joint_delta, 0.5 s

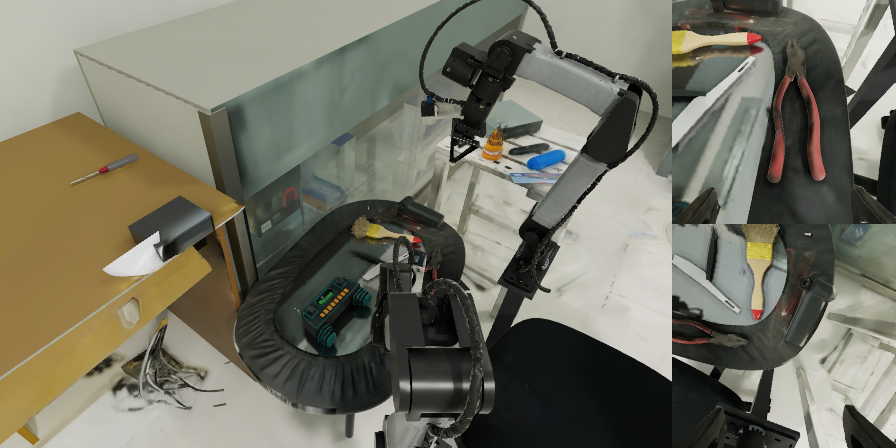R joints 2 78 90 -89 -6 -22, 245 -283 263, 23 11 -97, 42 -91 0, 72. L joints -52 82 22 24 20 13, 167 2 68, 20 -81 -56, -97 -24 1, 79. Camera -56 551 795, 46 -58 -67, -79 -61 0

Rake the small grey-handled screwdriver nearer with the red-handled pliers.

R492495512504493508501 L495501499507509507499
